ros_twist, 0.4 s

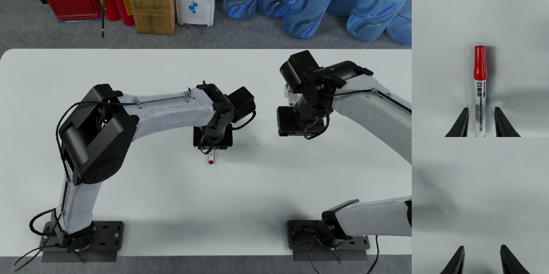R 244 -221 111, 13 0 -99, 0 -100 0, 44. L 248 -19 24, 12 1 -99, 0 -100 -1, 32. Camera -80 5 715, 46 -1 -89, -1 -100 1

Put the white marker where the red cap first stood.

right_twist: {linear: {x: -0.001, y: 0.000, z: 0.000}, angular: {x: 0.00, y: 0.00, z: 0.00}}
right_gripper: {position: 0.045}
left_twist: {linear: {x: 0.004, y: 0.031, z: 0.130}, angular: {x: -0.14, y: 0.02, z: -0.12}}
left_gripper: {position: 0.045}
